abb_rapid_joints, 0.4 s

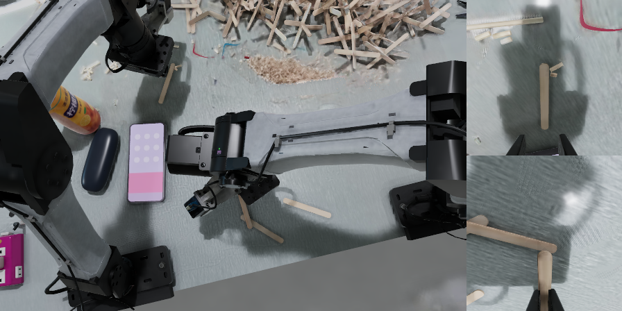R joints 71 112 78 -56 0 -41, 117 29 41, 0 0 -100, 93 36 0, 9. L joints -23 120 94 -65 0 7, 363 153 64, -2 1 -100, -51 -86 0, 29. Camera 11 6 707, 22 6 -97, -23 -97 -11
T_ROB_R: MoveAbsJ [70.6,112.2,78.0,-55.5,0.0,-40.6], vmax, fine, tool0;
T_ROB_R: g_MoveTo 8.6;
T_ROB_L: MoveAbsJ [-23.3,120.0,93.9,-64.8,0.2,6.8], vmax, fine, tool0;
T_ROB_L: g_MoveTo 28.6;

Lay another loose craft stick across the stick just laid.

T_ROB_R: MoveAbsJ [70.5,113.3,74.7,-50.5,-0.9,-40.9], vmax, fine, tool0;
T_ROB_R: g_MoveTo 3.9;
T_ROB_L: g_MoveTo 28.9;
